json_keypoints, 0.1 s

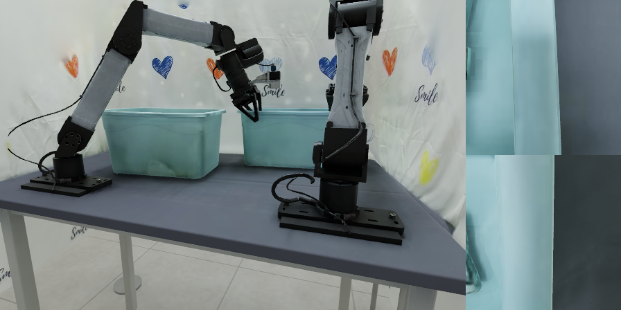R 423 -334 162, 20 7 -98, 7 -100 -6, 67. L 300 -91 159, 5 -47 -88, -100 -5 -2, 65. Camera -478 -276 214, 93 31 -21, 32 -95 0
{"right": {"points": [398.9, -342.7, 279.0, 419.4, -290.7, 164.2, 425.9, -377.6, 159.2]}, "left": {"points": [294.5, -35.3, 265.2, 257.4, -93.5, 158.2, 342.5, -88.9, 160.2]}}

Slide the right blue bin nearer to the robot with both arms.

{"right": {"points": [404.1, -340.2, 274.6, 422.3, -288.2, 159.6, 429.3, -374.2, 154.3]}, "left": {"points": [293.4, -36.7, 263.7, 259.6, -98.0, 157.1, 345.6, -91.7, 161.1]}}
